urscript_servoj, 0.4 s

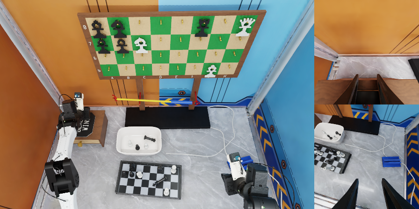R joints -7 58 68 -61 -12 -15, 265 -295 258, 62 14 -77, 23 -97 1, 49. L joints 10 142 126 -22 9 7, 662 405 125, 79 0 -62, 0 -100 -1, 41. Camera 4 -18 1129, 57 1 -82, 1 -100 -1
servoj([-0.1145, 1.0194, 1.1786, -1.0571, -0.2065, -0.2642]) # right
rq_move(122) # right
servoj([0.1823, 2.4704, 2.2074, -0.3896, 0.1491, 0.1165]) # left
rq_move(145) # left

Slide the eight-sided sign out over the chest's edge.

servoj([-0.1128, 1.0080, 1.1722, -1.0687, -0.2013, -0.2566]) # right
rq_move(125) # right
servoj([0.1915, 2.2722, 1.8609, -0.2910, 0.1739, 0.1311]) # left
rq_move(148) # left
